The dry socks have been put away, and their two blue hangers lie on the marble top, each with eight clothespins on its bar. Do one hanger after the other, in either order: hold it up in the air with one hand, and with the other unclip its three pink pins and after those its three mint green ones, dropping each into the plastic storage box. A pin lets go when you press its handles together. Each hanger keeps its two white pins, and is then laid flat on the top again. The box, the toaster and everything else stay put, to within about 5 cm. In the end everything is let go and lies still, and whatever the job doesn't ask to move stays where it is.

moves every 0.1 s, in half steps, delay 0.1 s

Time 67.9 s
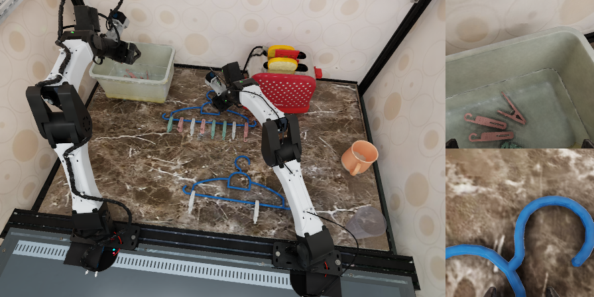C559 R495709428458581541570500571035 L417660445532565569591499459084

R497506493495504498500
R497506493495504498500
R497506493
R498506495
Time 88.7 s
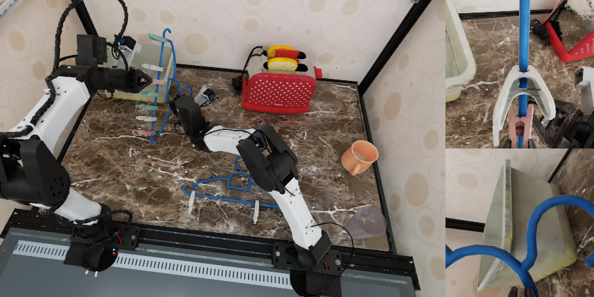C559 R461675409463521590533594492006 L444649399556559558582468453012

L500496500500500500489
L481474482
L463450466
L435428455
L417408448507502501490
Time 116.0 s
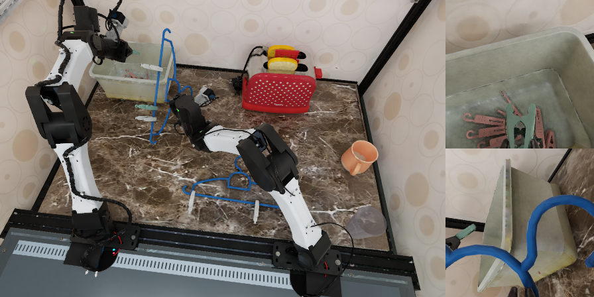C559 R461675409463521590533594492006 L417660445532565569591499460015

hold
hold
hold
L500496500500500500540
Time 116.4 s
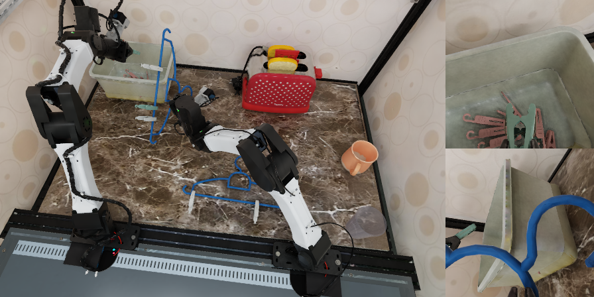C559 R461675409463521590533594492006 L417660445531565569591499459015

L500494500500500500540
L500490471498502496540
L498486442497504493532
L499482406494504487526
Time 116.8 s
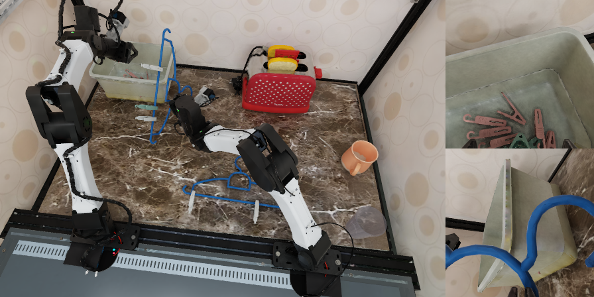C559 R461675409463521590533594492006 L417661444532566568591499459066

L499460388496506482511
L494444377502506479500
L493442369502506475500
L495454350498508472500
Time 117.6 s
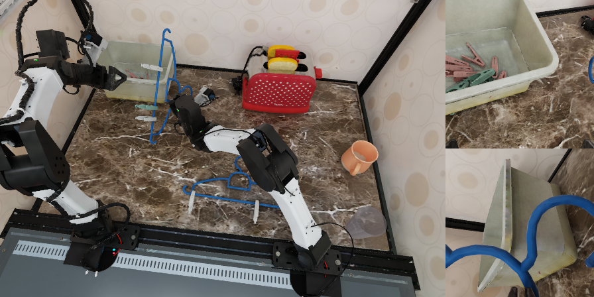C559 R461675409463521590533594492006 L415652407544562565588483456084

L587512339487512475500
L606530377488510479500
L608534409488506483500
L565524455492500488500
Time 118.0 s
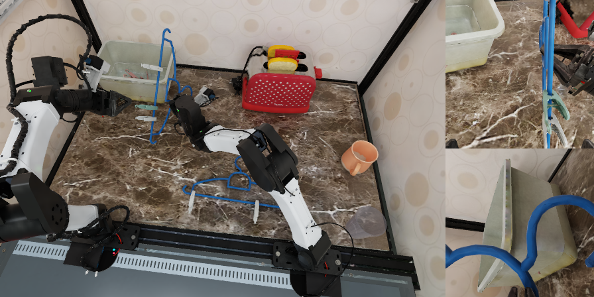C559 R461675409463521590533594492006 L427651380554559560583473451084

L524516485492494493500
L498510501496490495500
L494510501494492496500
L496512495494494496500
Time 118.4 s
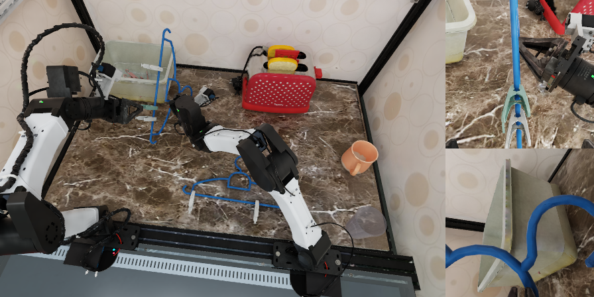C559 R461675409463521590533594492006 L434653377557558558581471450084

L495512494494496496500
L498512495495496498500
L498506495
L498502496
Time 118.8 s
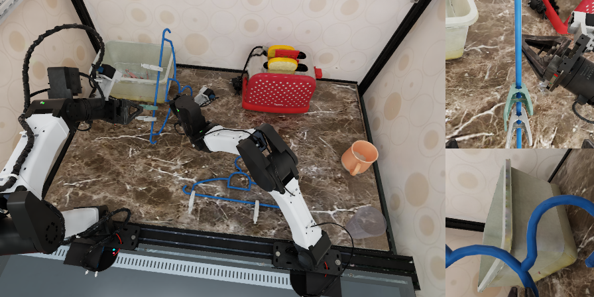C559 R461675409463521590533594492006 L434654376556559558582468452084

hold
hold
hold
hold
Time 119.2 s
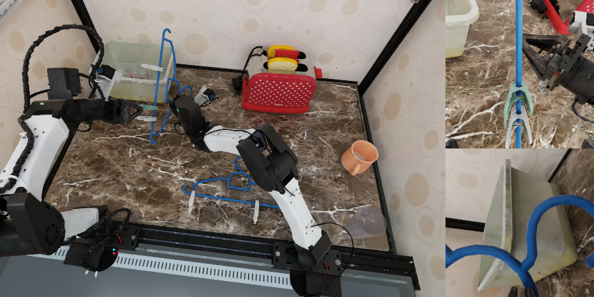C559 R461675409463521590533594492006 L434654376556559558582468453084

hold
L513516514
L526530528
L537542538
L543548546
L533538542
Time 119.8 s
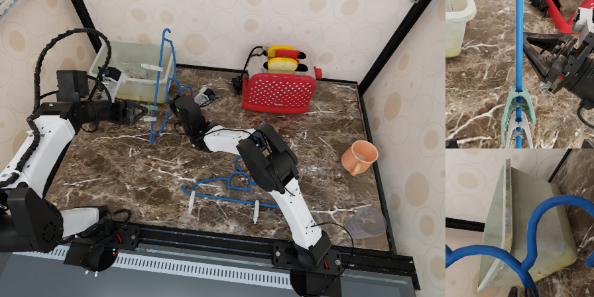C559 R461675409463521590533594492006 L437659379556560558582468453084

L523524536
L513510525
L510504517
L508504512502500499470
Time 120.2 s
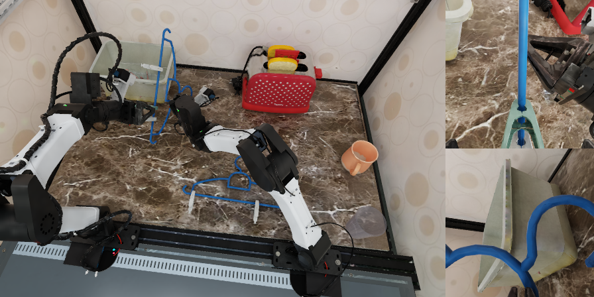C559 R461675409463521590533594492006 L440663382555559558583468454084

L508506507500502500470
L509508505498502501483
L509510505
L506508504
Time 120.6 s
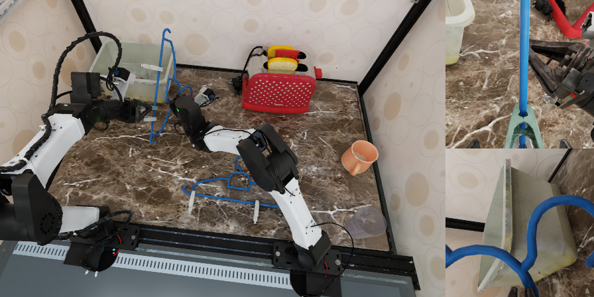C559 R461675409463521590533594492006 L440662383555559559583469454054

L503502503
L501498502502502499460
L501498502502502499460
L503498501502502499464
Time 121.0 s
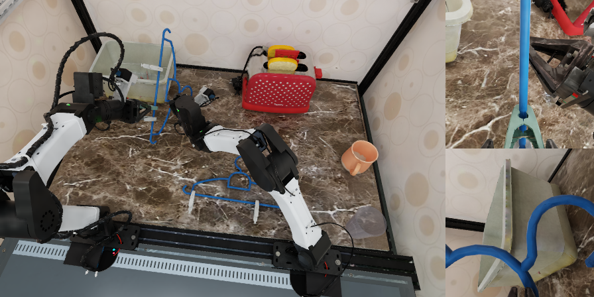C559 R461675409463521590533594492006 L441663384555559559583468454028

L500498500500500500482
L500498500500500500486
L500500500500500500486
L500500500500500500486
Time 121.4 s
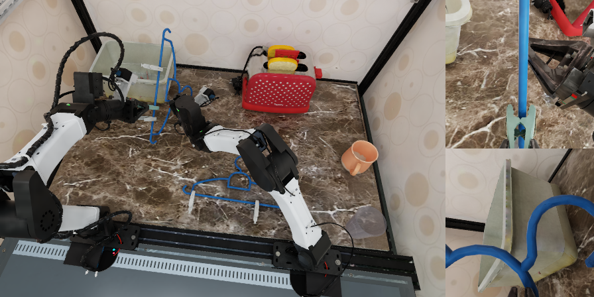C559 R461675409463521590533594492006 L441663384555559559583468454015

L480476481
L461452463
L433434454
L412418452505502502490
L410444500506504508490
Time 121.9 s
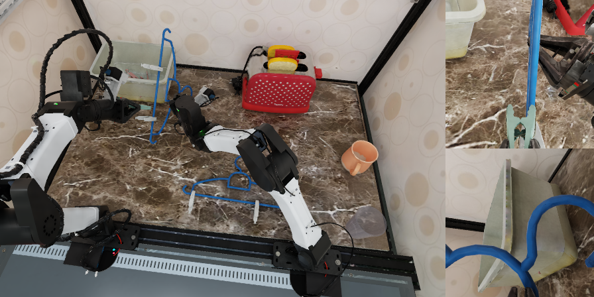C559 R461675409463521590533594492006 L435660381554560559584468456015

L415482539503508512490
L448492588500508515490
L469486615501506517490
L490462623506504517490
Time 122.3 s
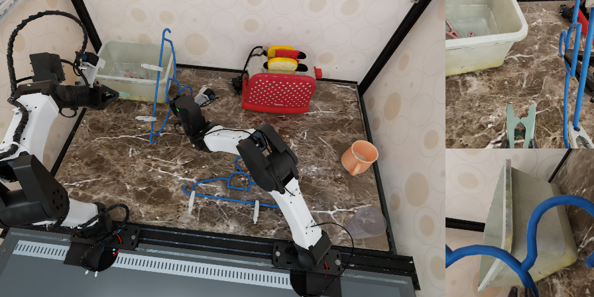C559 R461675409463521590533594492006 L419654391549561562587474457015

L497450622510500517490
L498462615507498516490
L495480610503494516490
L494500608500494515490
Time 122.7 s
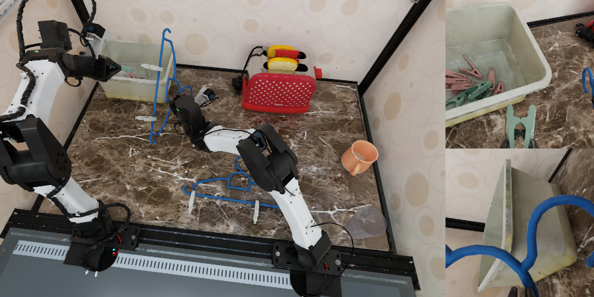C559 R461675409463521590533594492006 L418647412545561565588485454015

L494514608499492516490
L492542612499492516490
L492564618499490518490
L492572603500492515490
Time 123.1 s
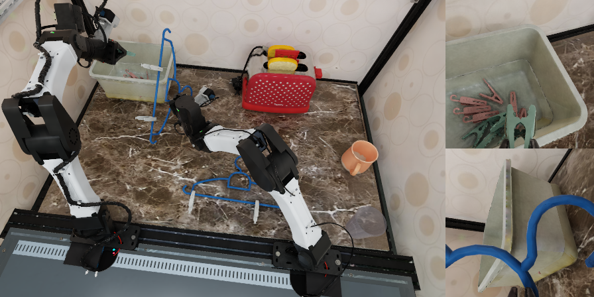C559 R461675409463521590533594492006 L418650432539563567589492456015

L491564592504492514490
L491528557507494510490
L492496535510496507490
L495478518509498505490
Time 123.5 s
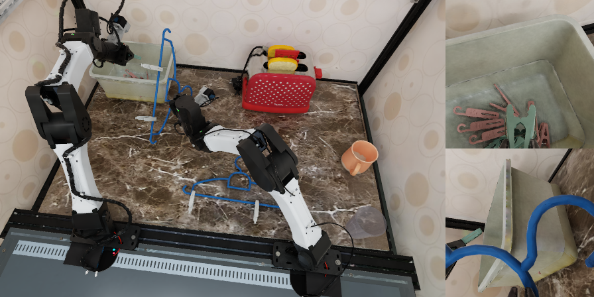C559 R461675409463521590533594492006 L418663443533567566591496458015

L498474514508498503490
L498482510505498502490
L499490507
L500494504
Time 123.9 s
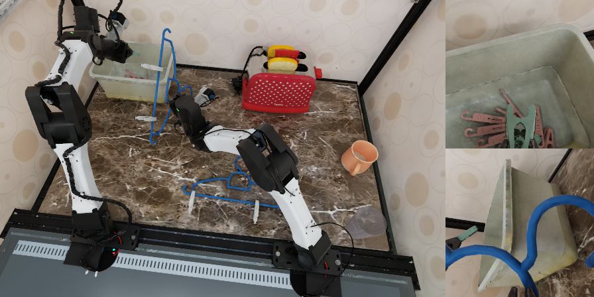C559 R461675409463521590533594492006 L417661445532566568591498459015

L502496504
hold
L500504500
L500506500
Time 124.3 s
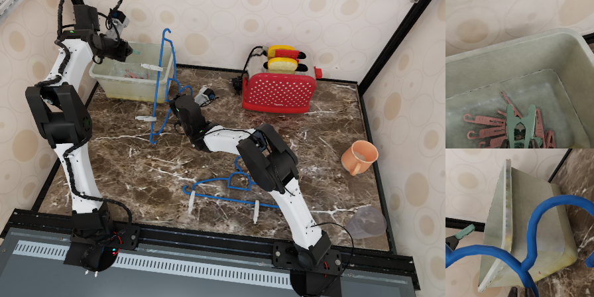C559 R461675409463521590533594492006 L417660445532565569591499459015

hold
hold
hold
hold
R520502504500484485495 L500498500500500500540
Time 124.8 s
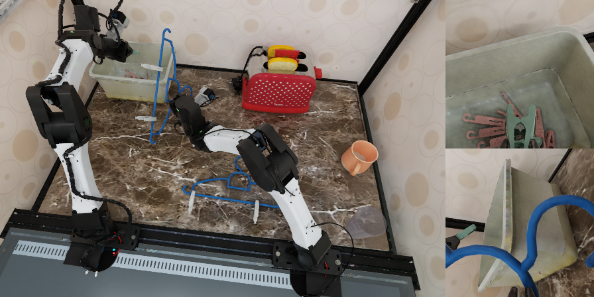C559 R461675409463521590533594492006 L417660445532565569591499459015

R537504509498468468495 L500496500500500500540
R559506513496450449495 L500496500500500500540
R572500513496440438495 L500496500500500500532
R566498505495432432495 L499500498500500500526
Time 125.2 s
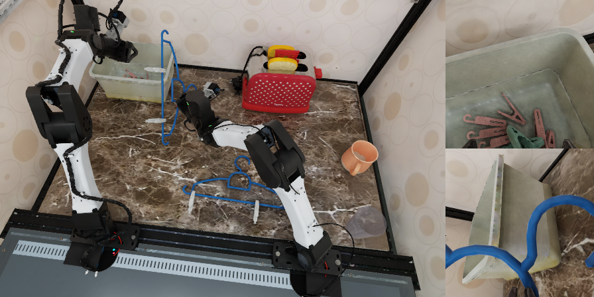C559 R465677411456527586543590494006 L417660445532565569591499459058

R554508493495424427495 L499500498500500500511
R547520487496422425495
R544528482496420425495
R549540478499424426495
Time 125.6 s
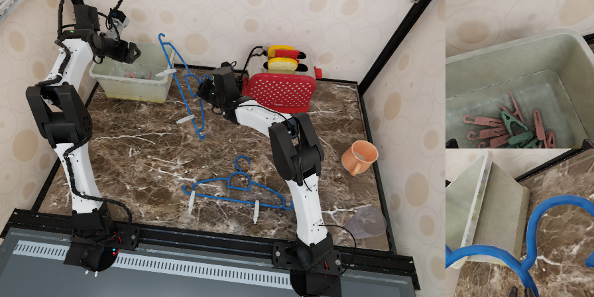C559 R480675419446543572568573508006 L417659446532565569591499459084

R553558480501426425495
R557592481500430423495
R564618482499432421495
R566628481497436422495
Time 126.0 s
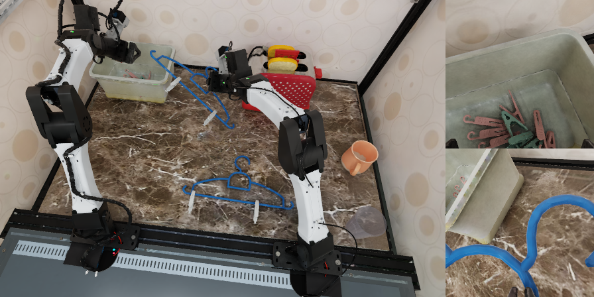C559 R489673422442559557582542540006 L417659446532565569591499459084

R563618484502436427495
R542614490502444437495
R528618494502450446495
R504624498498466461495
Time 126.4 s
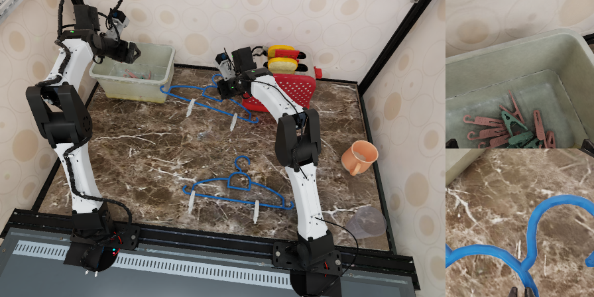C559 R498686424450573547577513562006 L417660446532565569591499459084

R487626501493478475495
R478610501491488484495
R471588500491492491495
R473564495493494494495
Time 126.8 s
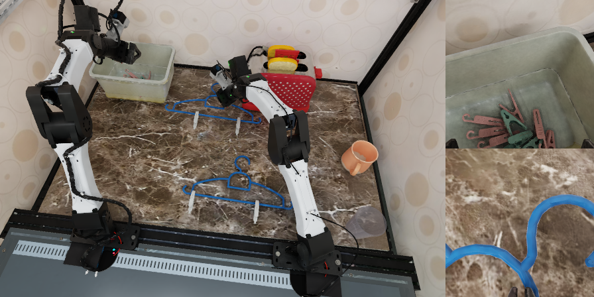C559 R497701427455578543572504569006 L417660445532565569591499459084

R476550496493494494495
R485540491494496496525
R493538490491496495525
R497540479489496494518
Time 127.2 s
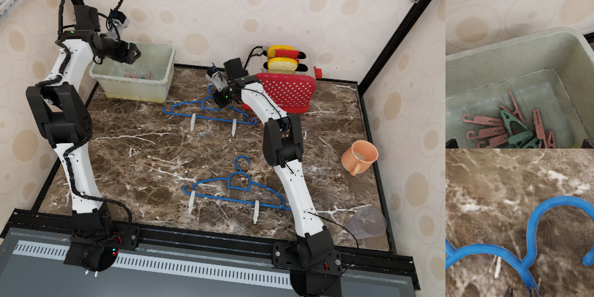C559 R494704429454578543571503570021 L417660445532565569591499459084

R497540479489496494500
R499542478489498494500
R499542478489498494500
R497542479489498494500
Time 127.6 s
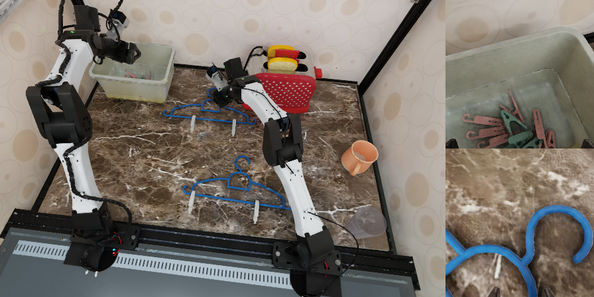C559 R494703429454578543571503570030 L417660445532565569591499459084

R498538481489498496500
R500528487492498497500
R501512493
hold
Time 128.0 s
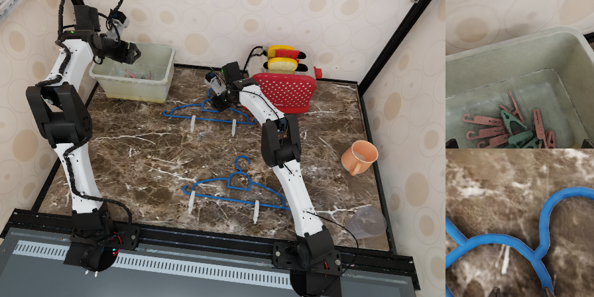C559 R493708427456581539570504571030 L417660445532565569591499459084

hold
R510486493
R518472485
R529454476
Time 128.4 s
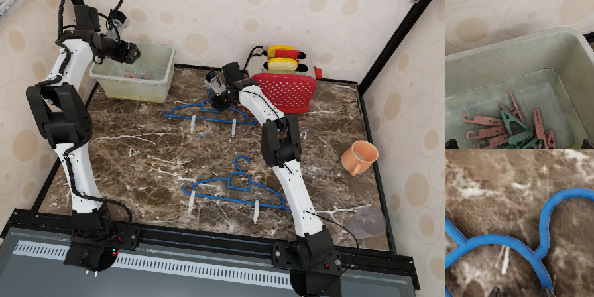C559 R493708427455580540570504571030 L417660445532565569591499459084

R537434470
R540412468
R544390471506500504500
R545368477510500507500
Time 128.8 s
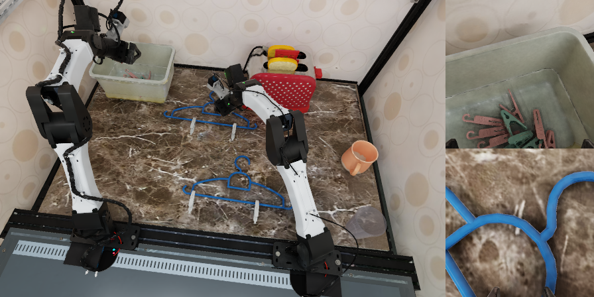C559 R498707419458584534570506571030 L417660445532565569591499459084

R542358481512500508500
R524384491512500508500
R513418494510498507500
R504450498507498506500
